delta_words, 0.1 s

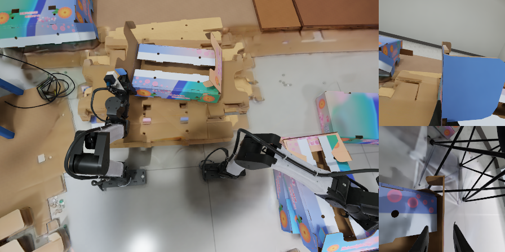R 615 738 -40, 77 51 -38, 11 -69 -71, 29. L -253 772 537, 3 -15 99, 97 -25 -6, 3. Camera 1017, 3 93 36, 100 -3 0

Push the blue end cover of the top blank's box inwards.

R right 1 near 1 open 1 L tipaway 0 close 3
